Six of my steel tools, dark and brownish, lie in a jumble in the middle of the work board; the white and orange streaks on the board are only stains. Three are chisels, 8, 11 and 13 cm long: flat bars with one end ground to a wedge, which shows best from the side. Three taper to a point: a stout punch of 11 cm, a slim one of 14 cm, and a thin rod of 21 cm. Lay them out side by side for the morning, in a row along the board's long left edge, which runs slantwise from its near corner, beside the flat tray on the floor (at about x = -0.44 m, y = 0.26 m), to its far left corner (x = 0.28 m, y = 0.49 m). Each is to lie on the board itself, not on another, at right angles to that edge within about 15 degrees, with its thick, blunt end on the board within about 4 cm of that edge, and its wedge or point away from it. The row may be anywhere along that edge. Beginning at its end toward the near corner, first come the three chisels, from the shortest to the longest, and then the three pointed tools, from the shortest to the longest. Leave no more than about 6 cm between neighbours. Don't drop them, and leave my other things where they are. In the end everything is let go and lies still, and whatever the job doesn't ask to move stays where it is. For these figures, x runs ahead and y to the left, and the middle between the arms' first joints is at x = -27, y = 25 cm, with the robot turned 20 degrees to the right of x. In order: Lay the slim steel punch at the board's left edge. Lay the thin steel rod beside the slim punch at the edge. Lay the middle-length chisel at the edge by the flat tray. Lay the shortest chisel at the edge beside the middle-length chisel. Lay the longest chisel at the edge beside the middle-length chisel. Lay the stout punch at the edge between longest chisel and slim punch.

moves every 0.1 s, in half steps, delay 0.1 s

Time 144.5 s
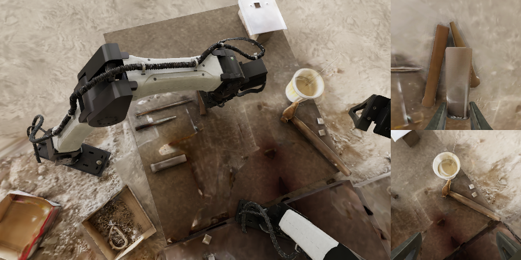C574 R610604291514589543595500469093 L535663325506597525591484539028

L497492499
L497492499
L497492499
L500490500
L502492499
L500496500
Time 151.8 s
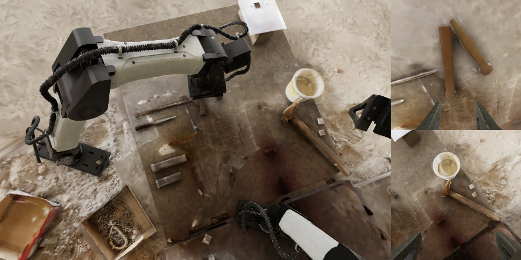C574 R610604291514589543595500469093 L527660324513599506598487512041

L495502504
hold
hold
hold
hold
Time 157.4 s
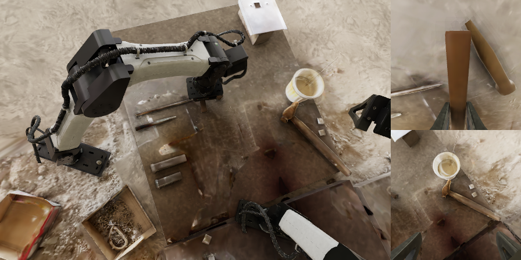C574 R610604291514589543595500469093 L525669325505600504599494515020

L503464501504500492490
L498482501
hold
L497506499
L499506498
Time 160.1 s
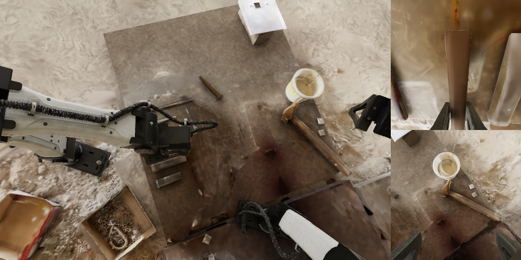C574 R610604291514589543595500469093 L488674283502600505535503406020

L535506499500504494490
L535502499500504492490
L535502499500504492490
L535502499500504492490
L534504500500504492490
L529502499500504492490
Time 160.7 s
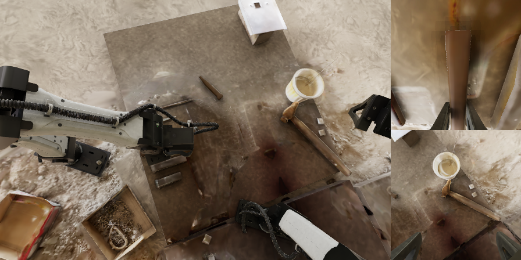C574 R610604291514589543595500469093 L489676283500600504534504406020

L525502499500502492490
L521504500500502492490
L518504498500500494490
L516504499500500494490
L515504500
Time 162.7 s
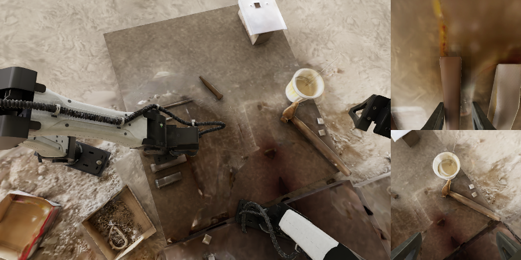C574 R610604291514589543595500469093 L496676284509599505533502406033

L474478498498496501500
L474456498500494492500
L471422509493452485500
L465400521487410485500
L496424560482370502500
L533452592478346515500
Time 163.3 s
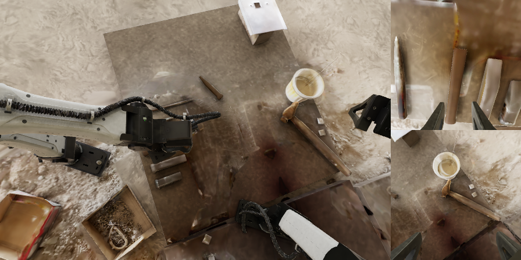C574 R610604291514589543595500469093 L495664285517598506552496415033

L558482605476338524500
L554504598474340529500
L542506587475344527500
L541500584478344524500
L549498589481352514500
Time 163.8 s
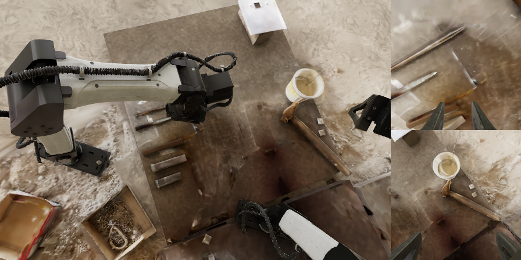C574 R610604291514589543595500469093 L514660308505600506600495494033

L557502595482362510500
L562506598485390500500
L565508599490416495500
L544510574492446494500
L526512550492466496500
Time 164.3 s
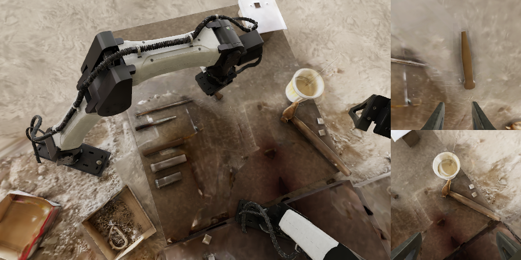C574 R610604291514589543595500469093 L535659331510599508579488560033

L498514520490480503500
L486514502489488505500
L479516494488490508500
L479516494488492508500
L477516495488492508500
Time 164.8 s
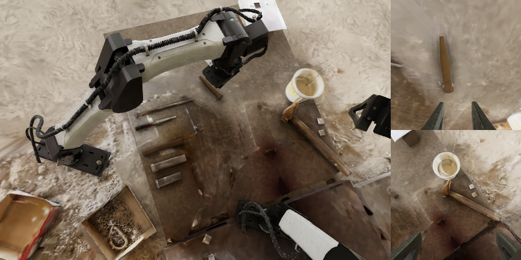C574 R610604291514589543595500469093 L539659336513599509573484566033

L479516494488492508500
L482514497492494507500
L489512497494496506500
L495504497
hold
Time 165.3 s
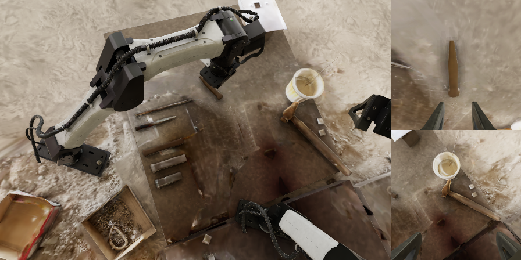C574 R610604291514589543595500469093 L537661336509599505572490569033

hold
hold
hold
hold
L501516502501500502508
L501534502497500505508
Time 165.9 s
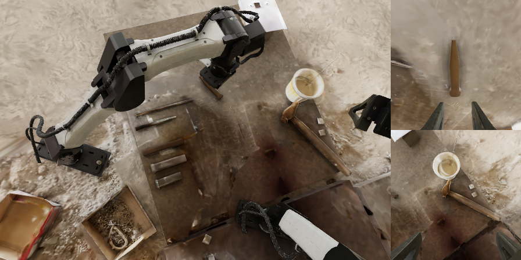C574 R610604291514589543595500469093 L537661336509600504571491569035

L499556503497500509500
L499572503495500512500
L501568504495500510500
L504554505498500507500
L508536506499500503500
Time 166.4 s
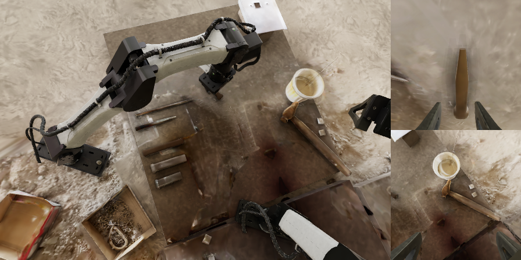C574 R610604291514589543595500469093 L535672335501600500572499570040

L508524506
L508512506
L506508506
L506508506
L506508506
L508508506
L508508506
L506508506
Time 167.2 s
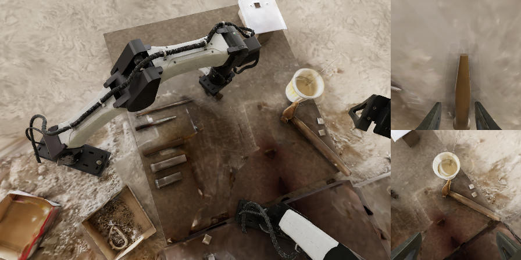C574 R610604291514589543595500469093 L535675335499600499572501570040

L506506505
L503504503
L500504500
L497504499
L497504497
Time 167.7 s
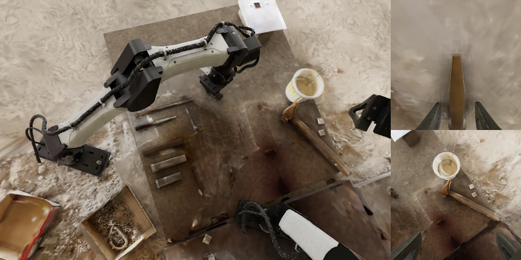C574 R610604291514589543595500469093 L537675336501600500572499570040

L497504497
L497504497
hold
hold
L497500499501500502460
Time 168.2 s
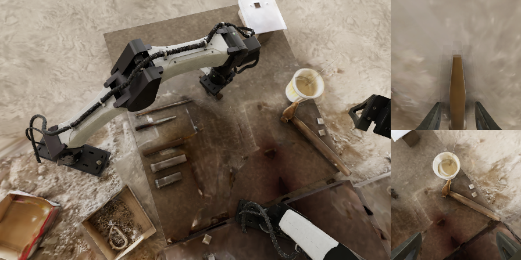C574 R610604291514589543595500469093 L536676336501600500572499570040

L499500498501500502460
L499500498501500502480
L499500498501500502480
L500500500501500502480
L500488500502500499490
L500476500
L500452500505500494490
L500430500507500489490
L500416500508500487490
L500404500510500484490
L505404503510500484490
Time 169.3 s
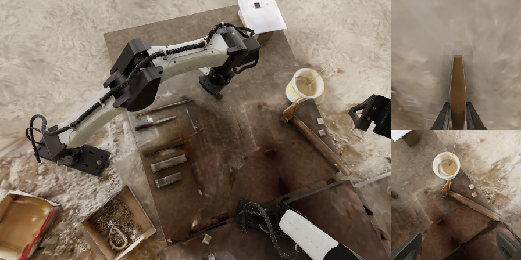C574 R610604291514589543595500469093 L536675336500600500572500570020

L506412505510500484490
L505424503508500487490
L505428503507500487490
L505428503507500487490
L505428503507500487490
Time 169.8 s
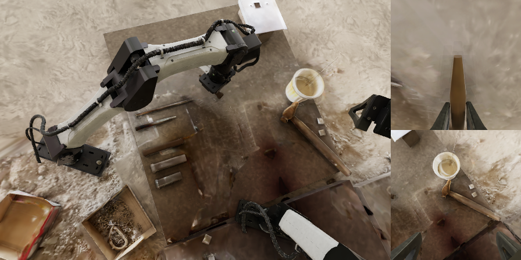C574 R610604291514589543595500469093 L536672336502600501572498570020

L504432501507500489490
L503442501505500490490
L503462501505500494490
L503486501
hold
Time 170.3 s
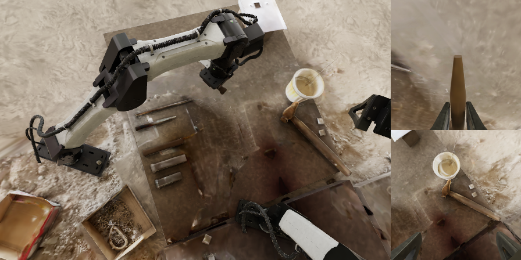C574 R610604291514589543595500469093 L536663336507600504571492570020

L501508502
L501508502
L501508502
L501508502
L501508502
L501508504
L501506502
L501506502
L501508502
L501508502
L491506490503524501490
L483506478503546503490
L465502461508584506490
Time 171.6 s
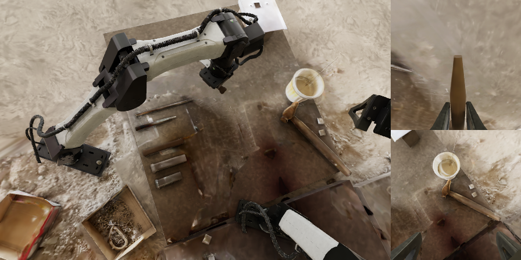C574 R610604291514589543595500469093 L535664336505600503574494567020

L460480454514616498490
L454460441518634492490
L454454433519642488490
L453462431521644487490
L452476433521644487490
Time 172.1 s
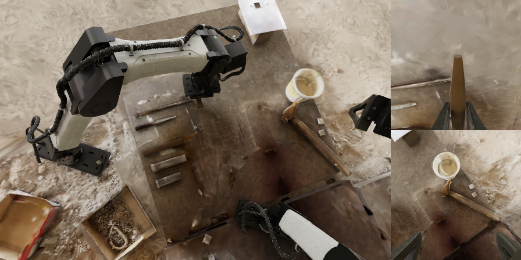C574 R610604291514589543595500469093 L520665323501600503600499509020

L449484436523644487490
L449484436525644486490
L445482431528642483490
L441482426531642480490
L421502414522614485490
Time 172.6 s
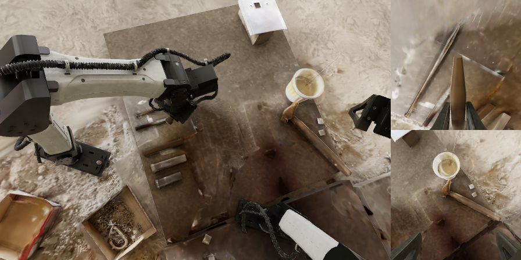C574 R610604291514589543595500469093 L502663308507599507573500432020

L406524408512586492490
L435556434501554510490
L467580462495532525490
L498576488495518525490
L502566493494512521490
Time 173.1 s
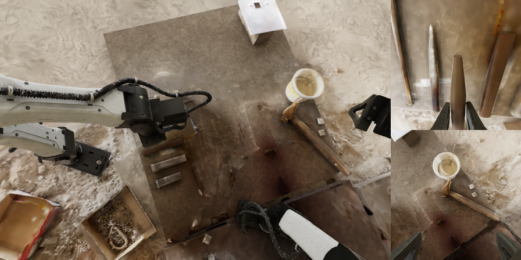C574 R610604291514589543595500469093 L486670295503600506538504408020

L511532496497510505490
L518512497499508496490
L518504498500508494490
L516504497500508494490
L514504498500508494490
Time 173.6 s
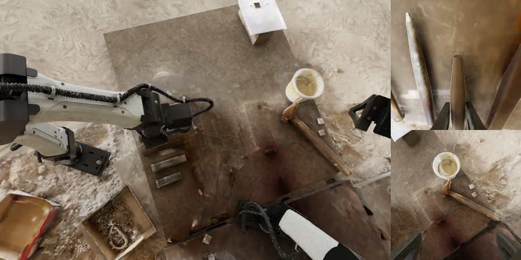C574 R610604291514589543595500469093 L486675294496600504537506407020

L513504496500508494490
L511504496499506496490
L505504496
L501504497
L499502496
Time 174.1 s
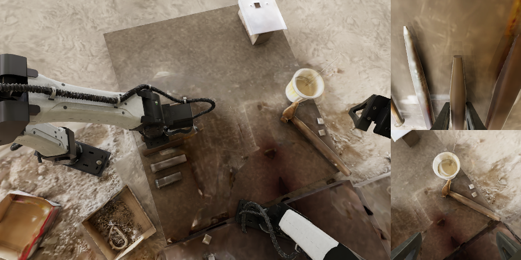C574 R610604291514589543595500469093 L487676294499600505534505406020

L499502496
L497502497
L497502497
L497502497
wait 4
L497502499501500502514
L497502499501500502514
L497502499501500502513
hold
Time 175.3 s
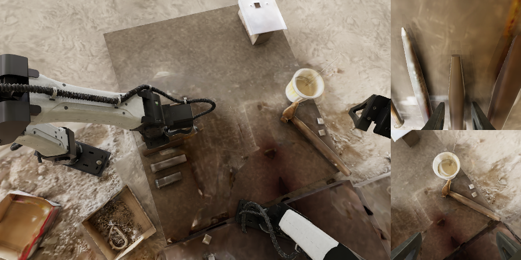C574 R610604291514589543595500469093 L488676294499600505533505406032

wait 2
L498482501501500491500
L500464500503500482500
L492430496503502470500
L485402492502504460500
L477380507505498450530
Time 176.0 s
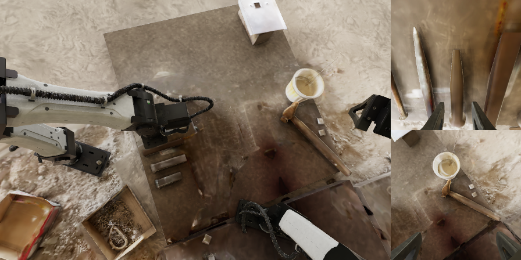C574 R610604291514589543595500469093 L488670294508599507534504406033

L467374523507490450530
L456394541508482458540
L453416552508476464531
L459448542505480477518
L468464531505484484500
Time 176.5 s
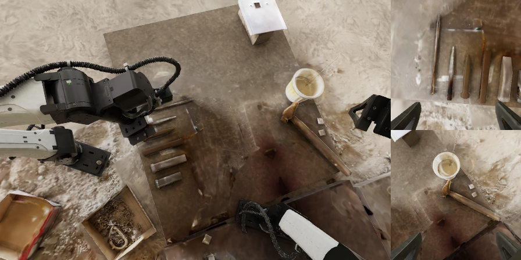C574 R610604291514589543595500469093 L483647301539590517544498410091

L481482512503494491500
L487492504500498494500
L492498500
L492498500
L492498502
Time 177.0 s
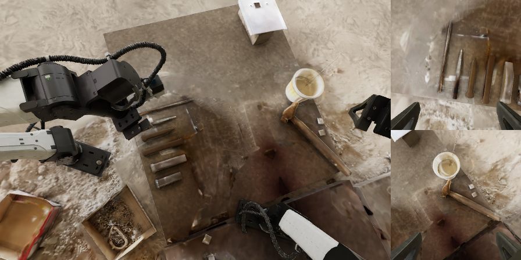C574 R610604291514589543595500469093 L481644303542588520548497412093

L492498502
L494496502
hold
hold
hold
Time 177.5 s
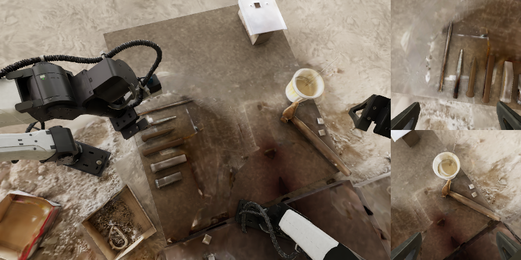C574 R610604291514589543595500469093 L480643303544588520547496412093

hold
hold
hold
hold
hold
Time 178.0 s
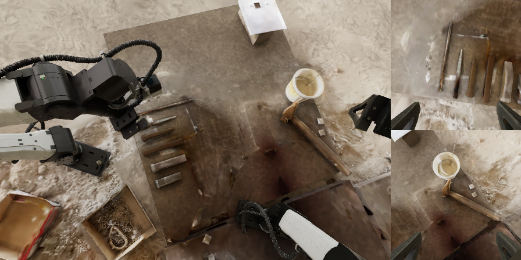C574 R610604291514589543595500469093 L480643303544588520547496412093

hold
hold
hold
hold
hold
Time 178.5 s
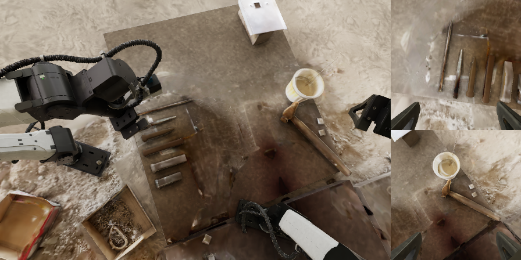C574 R610604291514589543595500469093 L480643303544588520547496412093

hold
hold
hold
hold
hold
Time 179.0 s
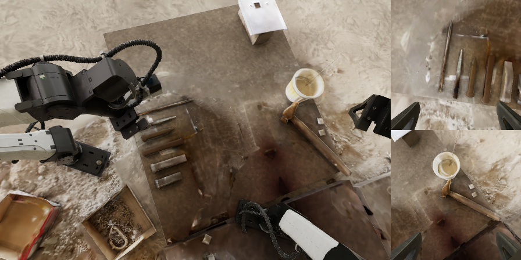C574 R610604291514589543595500469093 L480643303544588520547496412093

done
